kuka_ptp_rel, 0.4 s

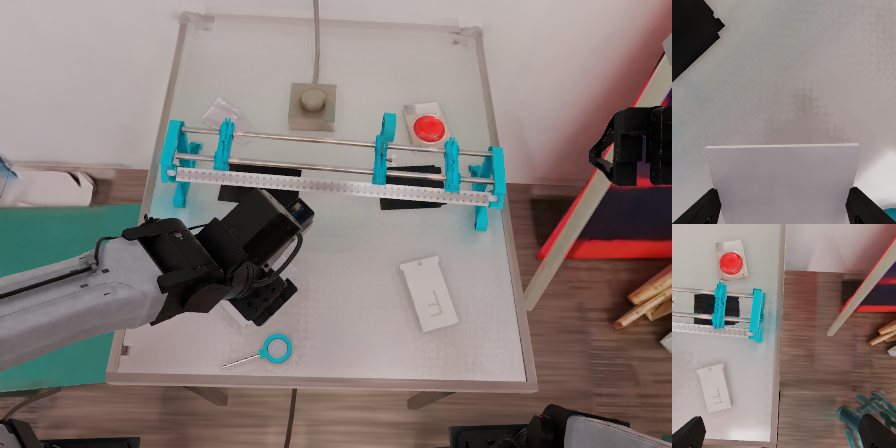R joints -13 76 97 -84 -7 -12, 274 -355 306, 47 1 -88, 0 -100 -1, 95. L joints -51 94 57 -33 -9 -2, 244 51 61, 35 -17 -92, -72 -68 -14, 77. Camera 11 -17 701, 43 -6 -90, -3 -100 5

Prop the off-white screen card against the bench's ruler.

L: PTP_REL {A1 -5.63, A2 2.77, A3 -2.40, A4 15.21, A5 -11.91, A6 -8.67}
L: GRIP(66.8)
